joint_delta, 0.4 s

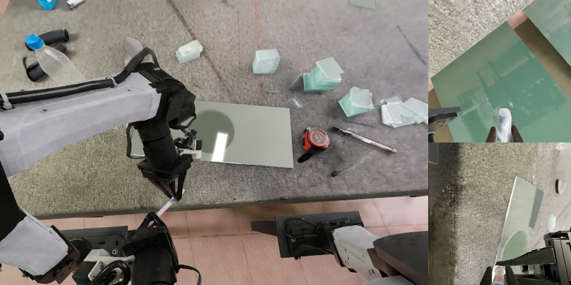R joints 98 110 85 -56 45 -8, 62 100 142, 68 22 -70, 69 13 71, 10. L joints -42 112 77 -87 37 -1, 113 63 110, -70 -16 -69, -31 -81 50, 12. Camera 57 -6 571, 35 -5 -93, -6 -100 3

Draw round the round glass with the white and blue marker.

R478483439523499472490 L493470464487513497488
